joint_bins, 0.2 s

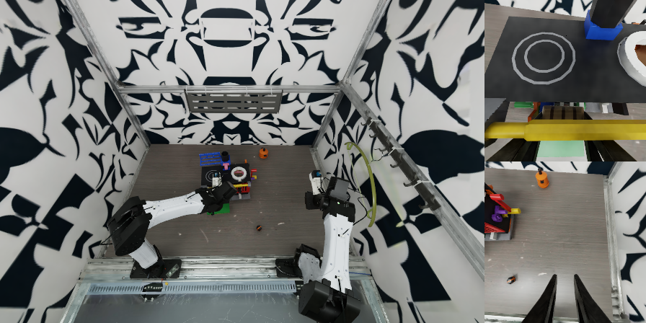R joints -23 52 53 -55 -17 -22, 238 -349 208, 62 4 -79, 7 -100 0, 25. L joints -53 96 63 -30 -36 -49, 308 55 120, 69 5 -72, 8 -100 1, 56. Camera -129 -46 891, 63 -2 -77, -1 -100 1

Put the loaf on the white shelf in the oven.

128 128 128 128 128 128 70 130 131 129 129 130 127 42
